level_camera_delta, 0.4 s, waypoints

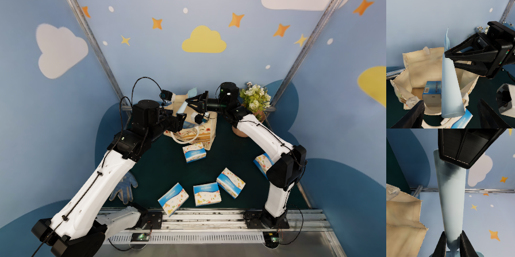R -16 394 480, -96 9 25, -8 -100 3, 18. L -62 393 400, 45 33 83, 89 -10 -45, 68. Camera 798, 1 77 63, 100 -1 0

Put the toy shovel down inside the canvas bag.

R500500500500500500486 L508497515503500498501
